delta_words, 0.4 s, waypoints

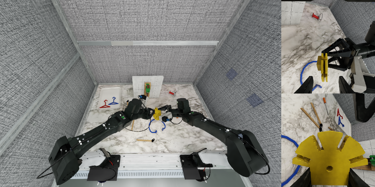R 144 646 348, -83 48 29, -21 -74 63, 54. L 72 576 322, 74 51 45, 68 -56 -48, 45. Camera 796, 0 77 64, 100 0 0

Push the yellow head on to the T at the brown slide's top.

R left 4 up 9 away 1 tipaway 2 ccw 1 tipleft 1 close 41 L left 2 down 5 near 3 tipaway 1 open 1
